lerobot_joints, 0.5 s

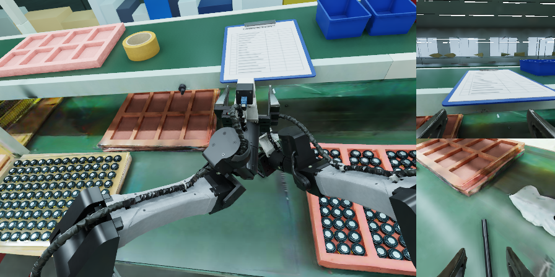R joints 30 112 67 13 -13 -5, 445 -6 106, 60 61 -52, 69 -72 -4, 48. L joints -48 103 71 55 -42 16, 423 15 374, 96 -5 29, -5 -100 -1, 92. Camera -1 5 708, 63 19 -75, 12 -98 -15
{"right_j1.pos": 30.1, "right_j2.pos": 112.4, "right_j3.pos": 67.1, "right_j4.pos": 13.4, "right_j5.pos": -12.7, "right_j6.pos": -5.0, "right_grip.pos": 51, "left_j1.pos": -47.7, "left_j2.pos": 103.1, "left_j3.pos": 71.1, "left_j4.pos": 54.6, "left_j5.pos": -42.2, "left_j6.pos": 16.2, "left_grip.pos": 99}

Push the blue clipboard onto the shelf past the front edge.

{"right_j1.pos": 30.0, "right_j2.pos": 116.9, "right_j3.pos": 68.2, "right_j4.pos": 9.7, "right_j5.pos": -14.2, "right_j6.pos": -10.2, "right_grip.pos": 50, "left_j1.pos": -47.8, "left_j2.pos": 110.9, "left_j3.pos": 80.5, "left_j4.pos": 56.9, "left_j5.pos": -44.3, "left_j6.pos": 19.8, "left_grip.pos": 100}
